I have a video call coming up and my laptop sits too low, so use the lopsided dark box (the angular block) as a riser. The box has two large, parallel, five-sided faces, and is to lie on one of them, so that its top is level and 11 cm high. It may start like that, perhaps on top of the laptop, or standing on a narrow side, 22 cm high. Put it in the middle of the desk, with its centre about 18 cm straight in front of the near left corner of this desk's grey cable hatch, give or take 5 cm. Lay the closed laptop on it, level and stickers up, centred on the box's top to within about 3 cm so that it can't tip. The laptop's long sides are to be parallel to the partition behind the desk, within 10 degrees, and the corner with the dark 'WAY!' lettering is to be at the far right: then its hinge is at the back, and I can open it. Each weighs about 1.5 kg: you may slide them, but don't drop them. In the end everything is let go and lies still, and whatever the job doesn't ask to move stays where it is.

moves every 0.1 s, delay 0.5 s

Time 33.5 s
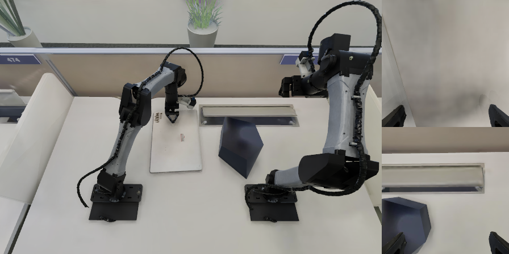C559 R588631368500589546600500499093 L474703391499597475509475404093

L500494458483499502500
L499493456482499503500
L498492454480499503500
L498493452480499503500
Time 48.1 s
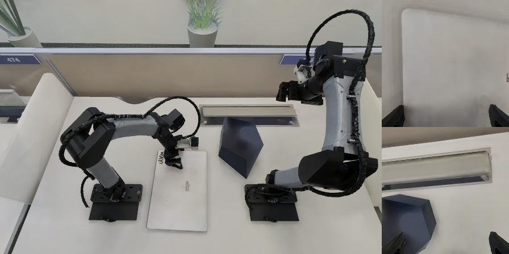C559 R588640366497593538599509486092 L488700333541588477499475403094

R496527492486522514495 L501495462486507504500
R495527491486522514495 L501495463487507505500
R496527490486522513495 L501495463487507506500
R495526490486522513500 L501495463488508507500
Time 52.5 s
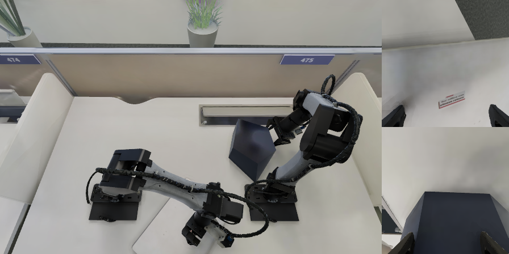C559 R583689352461591491518499402074 L504697262485593465444463426094

L507510528512497501500
L507510528512498501500
L507510528512498501500
L508510528512498501500
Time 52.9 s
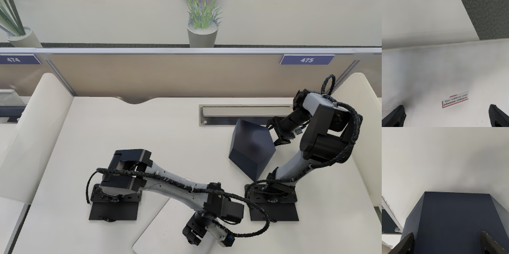C559 R583689352461591491519499402074 L505698264486594468444466424093

L507510525511498501500
L505509522509499501500
L504509520509499502500
L504509520508499502500
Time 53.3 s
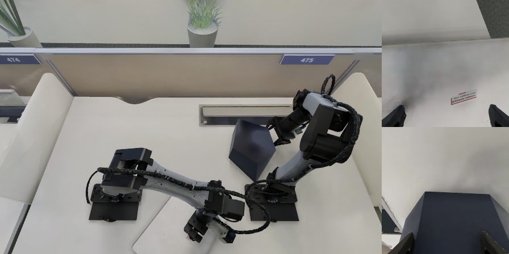C559 R583689352461592491519499402074 L506698267487595471445469422093

L504509520508499502500
L504509519508499502500
L502509517508499502500
L500508513506500501500
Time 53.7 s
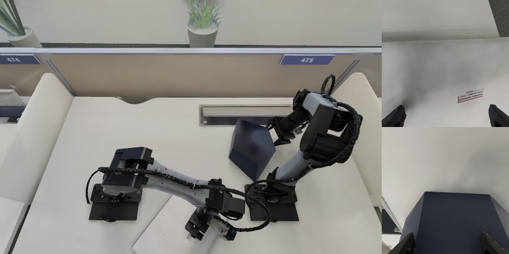C559 R583689352461592491520499402074 L507698269488596473446471421093

L499508511506500501500
L499508510505500501500
L499507509505500501500
L499507509504500501500
L499507508504500502500
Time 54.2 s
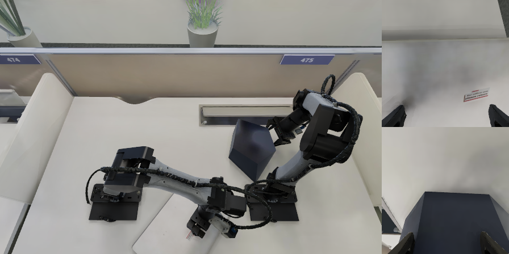C559 R583689352461592491520499402074 L508699270488596475447472420093

L499506506503500502500
L498506505
L498506505
L498506505
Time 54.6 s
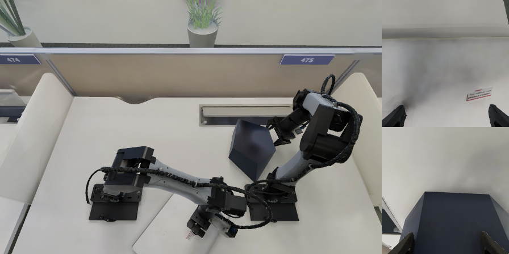C559 R583689352461592491520499402074 L508699271488597477446474420093

L498506505
L498506505
L498506505
L498506505
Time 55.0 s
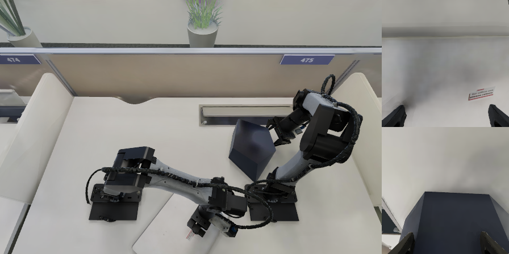C559 R583689352461592491520498402074 L508699272488597478446475420093

L498506505
L498506505
L498506505
R505500498500502500500 L499498501500500500500
R509501495500503500500 L501490497499500500500
R512501493500504500500 L500489510
R514502491501505500500 L498487521499501500500
R514503491501504499500 L497488531498502500500
R514504494503503498500 L495488535498504499500
R511503500505501498500 L495488522497505499500
R508504498506503497500 L494489520497505499500
R506505493506506497500 L494489520497506499500
R506506489506509497500 L498491517496505499500
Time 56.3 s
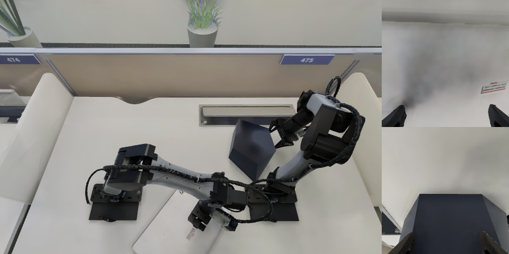C559 R586689348459591489514494401074 L509699280487597481448477418092

R508506490507510496500 L502494513496504499500
R508507493507510496500 L503498500496503498500
R508507495507510496500 L503500490496503498500
R508507502507507496500 L502499486496502497500
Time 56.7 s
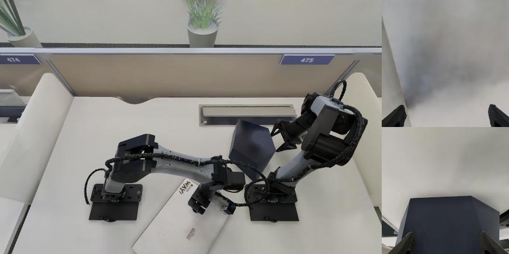C559 R588689344458590489510493401074 L508699293485598483446478419092

R508507508507505496500 L500500484496502497500
R508506512507503496500 L498500482496502497500
R508506512507502496500 L498498481496501497500
R508506511507502496500 L499495479496501497500
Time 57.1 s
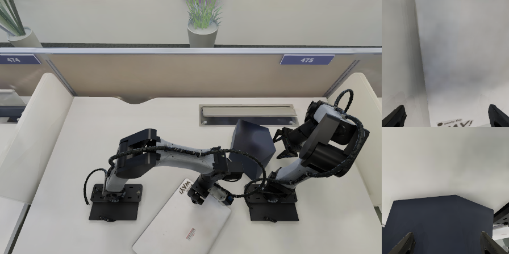C559 R588689337457590492502492400074 L508701297484597484446477419092

R507506511507502496500 L499493478495501496500
R507505511507502496500 L493492472492501499500
R506503510506502497500 L487491467489501501500
R505502508505501498500 L482489462486501505500
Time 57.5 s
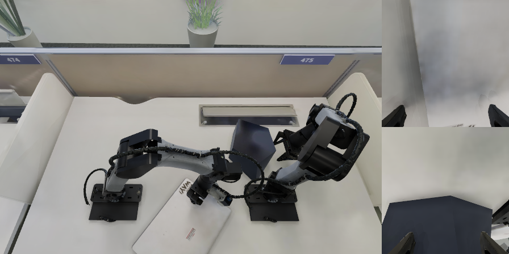C559 R588690337457590493499492400074 L506703297483597484445478419092

R502501505 L477488458484500507500
R500501502 L475487458483500509500
L474487460484500510500
L475488463486499509500
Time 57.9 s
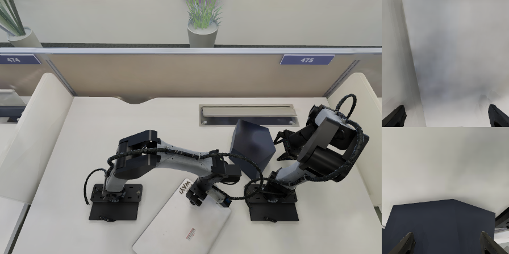C559 R589691338460592498498497400074 L506703296484598485444479420092

L476489465487499508500
L475489462487499508500
L473489460487500508500
L471489457487500508500
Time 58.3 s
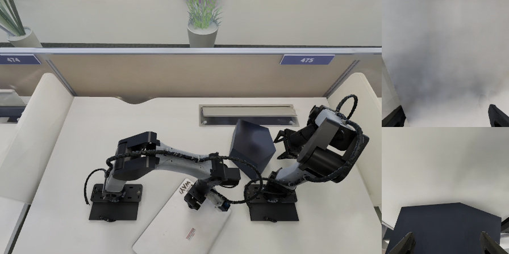C559 R590691339460592500497499400074 L504702292481596481444474421093

L469488454486500508500
L467488450486500509500
L465487446484500510500
L462486442483500511500
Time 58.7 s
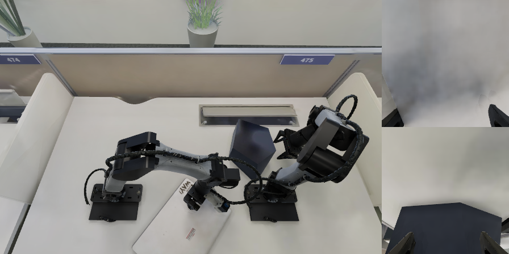C559 R590691340460592500497499400074 L504703292482597481445475421093

L460486438481500511500
L460485439480501512500
L460484440478501513500
L459483438478501514500
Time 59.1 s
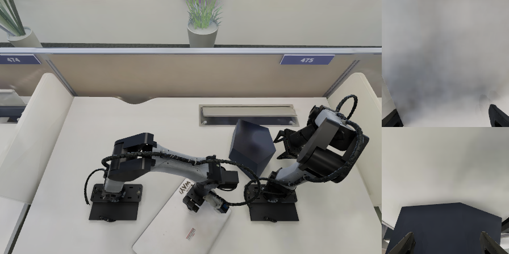C559 R590691339460592500497499400074 L504703292486598486444480419093

L460483440477501514500
L460483440477501514500
L458483438477501514500
L459483440477501514500
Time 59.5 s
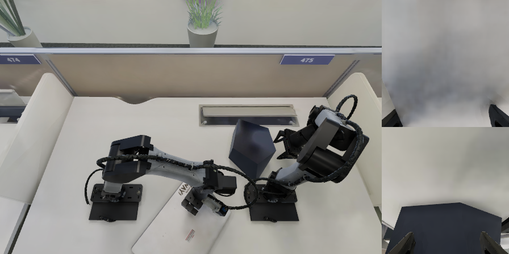C559 R590691339460592500497499400074 L503704290488599490444485419094

L459483440476501514500
L457483437476501514500
L458483438476501514500
L458483439476501514500
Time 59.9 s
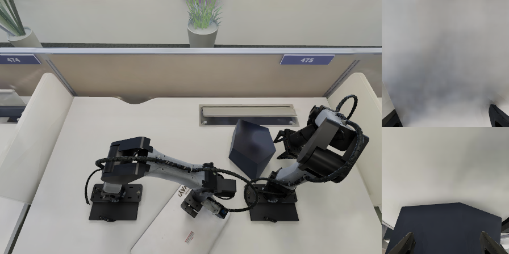C559 R590691339460592500497499400074 L503704289488599490444485418094

L460483441477502514500
L458483439477502514500
L458483439476501514500
L458483440476501513500
